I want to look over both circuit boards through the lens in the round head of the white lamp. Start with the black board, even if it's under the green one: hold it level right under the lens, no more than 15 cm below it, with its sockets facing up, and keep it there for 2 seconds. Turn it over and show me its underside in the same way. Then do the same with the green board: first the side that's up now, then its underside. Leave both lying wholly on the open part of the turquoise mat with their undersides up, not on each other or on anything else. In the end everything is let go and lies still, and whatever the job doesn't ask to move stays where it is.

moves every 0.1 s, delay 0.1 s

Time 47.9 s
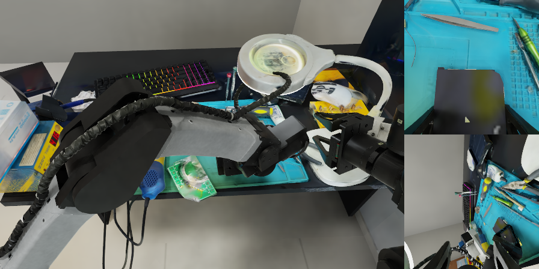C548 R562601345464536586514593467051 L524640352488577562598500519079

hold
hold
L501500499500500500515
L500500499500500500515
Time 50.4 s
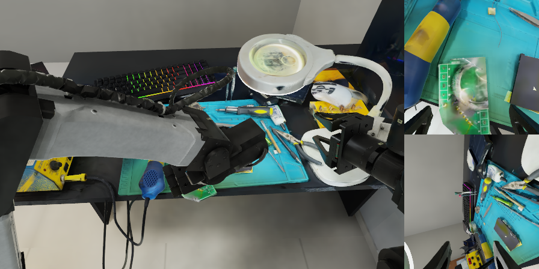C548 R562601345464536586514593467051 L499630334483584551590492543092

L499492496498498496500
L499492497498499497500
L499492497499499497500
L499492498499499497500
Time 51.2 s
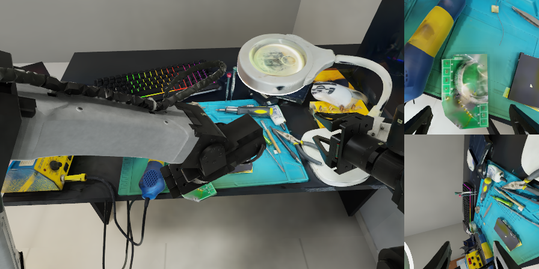C548 R562601345464536586514593467051 L499628333486586549588489545092

L499502500
L499502500
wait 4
L499510501499500502500
L498520501498500504500
L498526501497500506500
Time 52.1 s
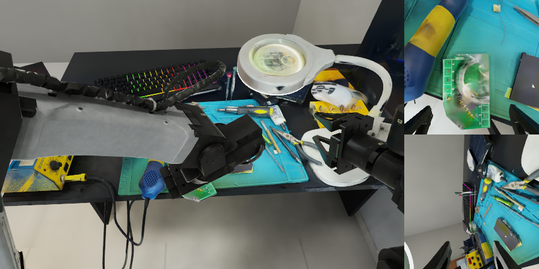C548 R562601345464536586514593467051 L498629332485586549588490546092

L499531500496500507500
L499529500496500507500
L501524501497500505500
L503518502498500504500
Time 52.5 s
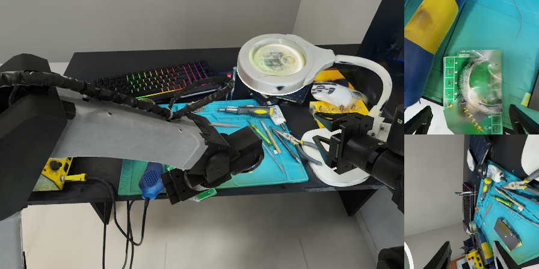C548 R562601345464536586514593467051 L497637332479587545589497546092

L505515502498500503500
L506510503
L506506503
L505504502
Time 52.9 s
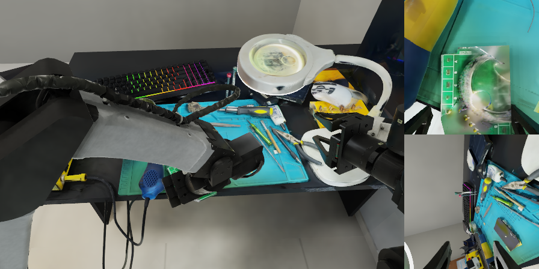C548 R562601345464536586514593467051 L496640332476587543589501546092

L504504502
L504504502
L504504502
L503504501
L501504500
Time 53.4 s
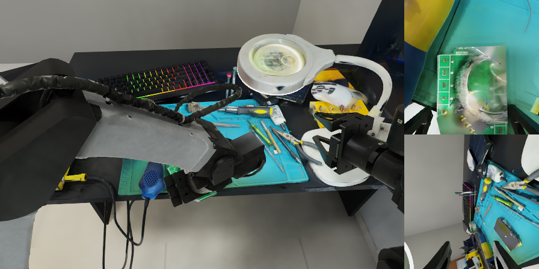C548 R562601345464536586514593467051 L497640332477587544589500547092

L500504499
L499504499
L499503499
L499503498
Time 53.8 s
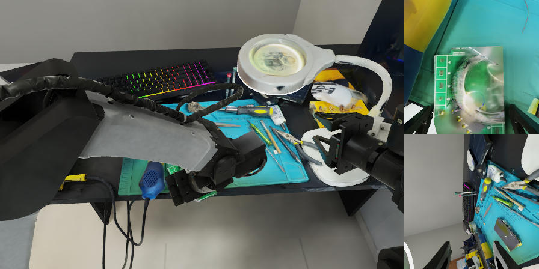C548 R562601345464536586514593467051 L498640333477587544589500547092

L498503498
L499503498
L499503498
L499503498
L498503498
L499503499499500500494
L498503499499500501494
L498503498499500501488
L498503498499500501488
L498503498499500501488
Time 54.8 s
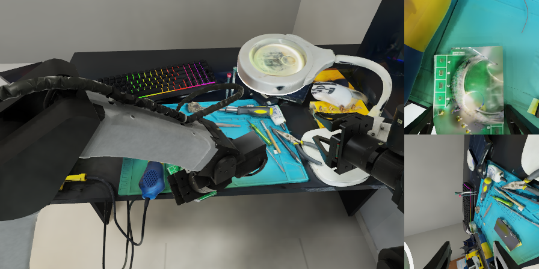C548 R562601345464536586514593467051 L498640333476587544588500547081

L499503499499501500488
L499503499500501500488
L499503499500501500494
L499503499500500500494
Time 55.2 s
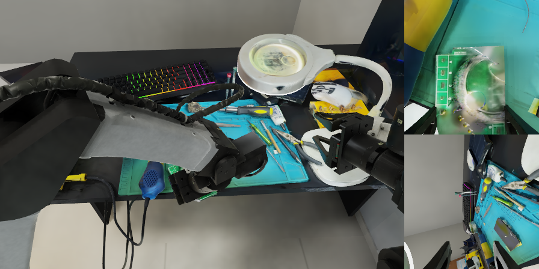C548 R562601345464536586514593467051 L498640333476587544588501547076

L499498499500500499494
L499492499501501497504
L499485499502501495500
L499478500503500494500
L500467500505500491500
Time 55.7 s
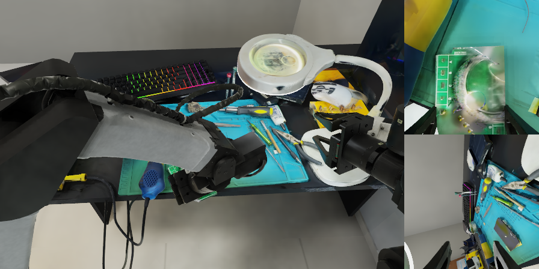C548 R562601345464536586514593467051 L497640332477587544589500546076

L502456502507500489500
L503457503507500489500
L505462506507500490500
L504472505506499493500
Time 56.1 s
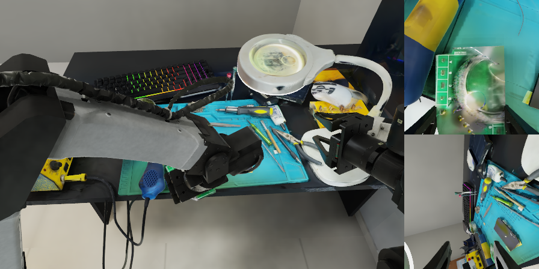C548 R562601345464536586514593467051 L497635331481588545589496546076

L502478505505499495500
L502479505505499495500
L502479505505499495500
L502479505505499495500
L501482505505499496500
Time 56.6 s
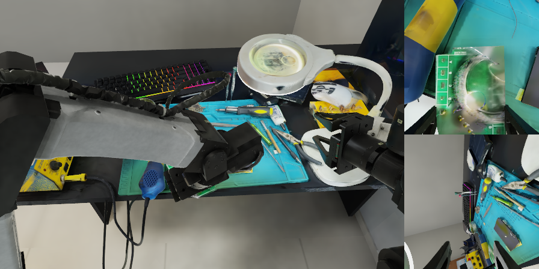C548 R562601345464536586514593467051 L498633332483587546589493546076

L500489504503500498500
L499497503
L498501502
L499501501
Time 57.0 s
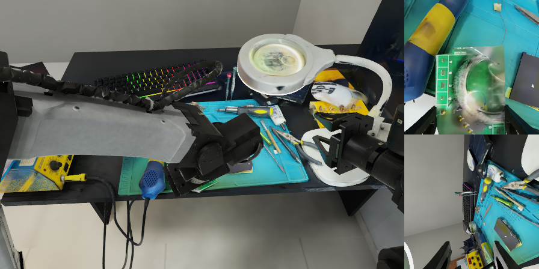C548 R562601345464536586514593467051 L498629332486587548588488546076

hold
hold
hold
hold
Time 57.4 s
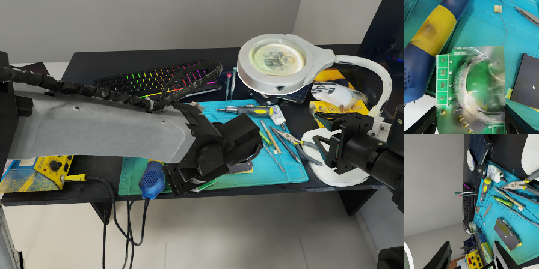C548 R562601345464536586514593467051 L498629333486586548588489546076

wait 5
L501500502501506500500
L501499503501512501500
L502496507502526501500
L505488512503537500500
L510482516503549499500
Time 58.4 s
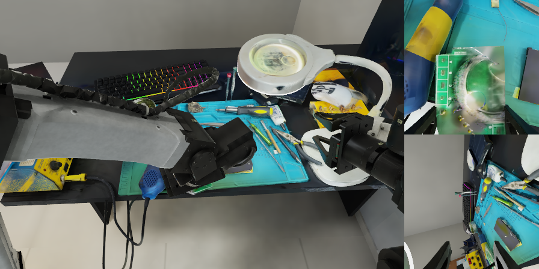C548 R562601345464536586514593467051 L495631333488586550594493533076

L516479518504557498500
L521481517504563497500
L523482515505567497500
L526481513506569496500
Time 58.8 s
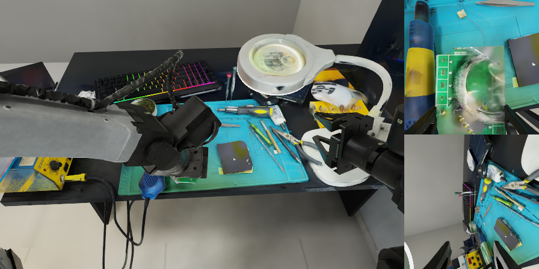C548 R562601345464536586514593467051 L493628338511586550599495487076

L527480511507570494500
R493502499501494500500 L527478508507571493500
R486504499502489501500 L527476507507572491500
R472508499504477502500 L528474508507572490500
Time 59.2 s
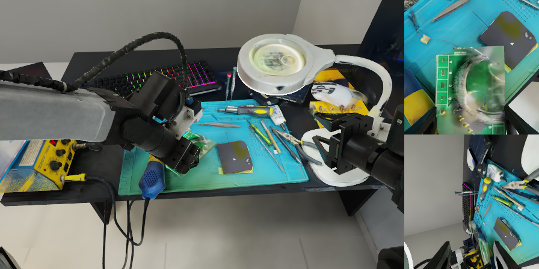C548 R561602345462536585515593467051 L492626343536586536575496434076

R460508499507468504500 L527478505505572489500
R450505499511460506500 L522484498503568490500
R444499497514455508500 L518486492501564490500
R442491497518453510500 L514488487499552490500
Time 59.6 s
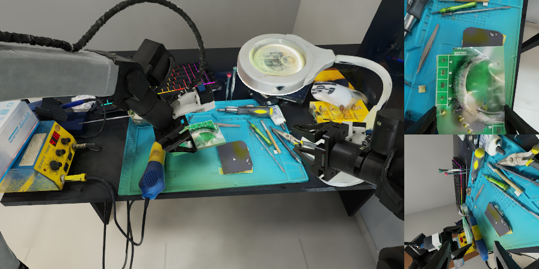C548 R551612345439539569521592467051 L496621351554583511522499403076

R442486497519452512500 L511488484498541491500
R435478502521455513500 L508491482496527492500
R429478504521458514500 L508492484495517492500
R432481505518470511500 L508493488495509492500
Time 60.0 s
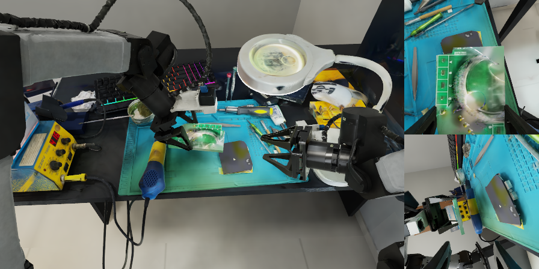C548 R533618344412529538522595478051 L497619350556582492486500401076

R440484507514482508500 L509493492495505492500
R456483508510492506500 L510493495496503492500
R468485511507498504500 L510493497496502492500
R481491512503502503500 L509493498497502493500
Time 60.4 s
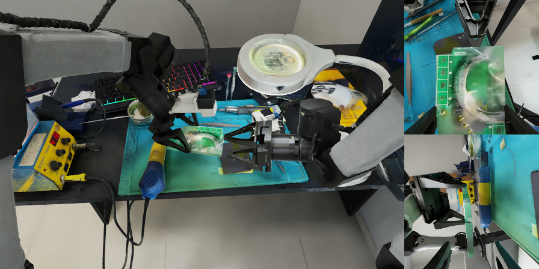C548 R514615344404519519518598494051 L497619349557581488480499402076

R487495511501502502500 L508494498497501495500
R492497509 L505496498498500496500
R494497507 L503497498
R496496506 L501499499
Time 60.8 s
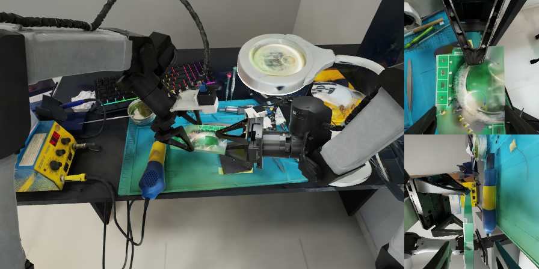C548 R511615346404518520517598495051 L499618348561578486479498402076

R497497505
R497497505
R497497505
R497497504
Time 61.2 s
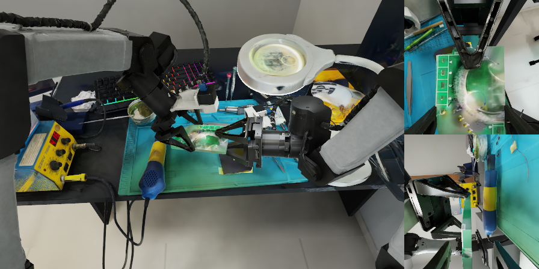C548 R510614346404517521517598495051 L499617348562577485479498402076

R498498502
hold
hold
hold
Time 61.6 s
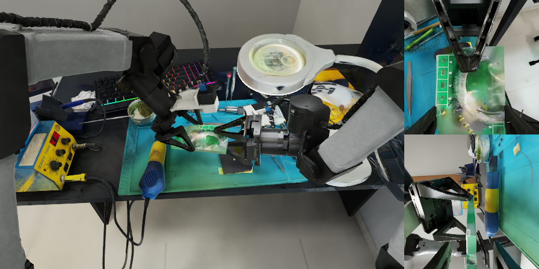C548 R510614347404517521516599496051 L499617348562577485479498402076

hold
R500500500500500500494
R500500500500500500494
R500500500500500500488
R500500500500500500488
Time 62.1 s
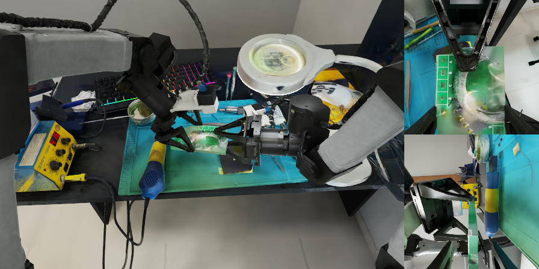C548 R510614347404517521516599495045 L499618348561577485479497402076

R500500500500500500488
R500500500500500500488
R500500500500500500488
R500500500500500500488
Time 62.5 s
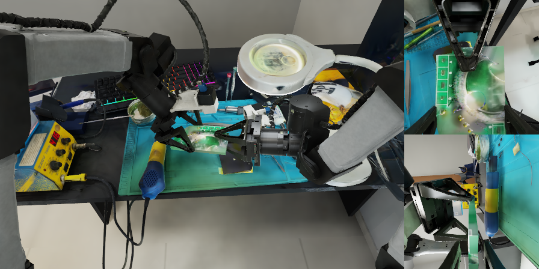C548 R510614347404517521516599495027 L499618348561577485479497402076

R500500500500500500488
R500500500500500500489
R500500500500500500491
R500500500500500500493
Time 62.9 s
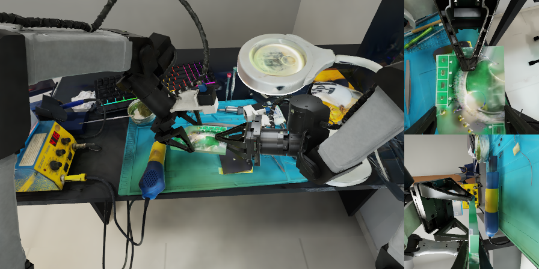C548 R510614347404517521516599495010 L499618348561578485479497402076

R500499499501500500495
R500499499501500500495
R500499499501500500495
R500499499501500500504 L500499500500501500517
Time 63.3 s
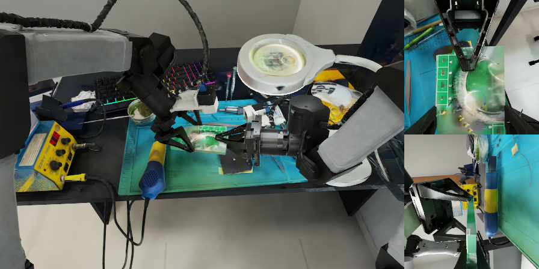C548 R510614347404517521516599495008 L499618348561578485480497402076

L500499500500501500517
L501499500500501500512
hold
hold
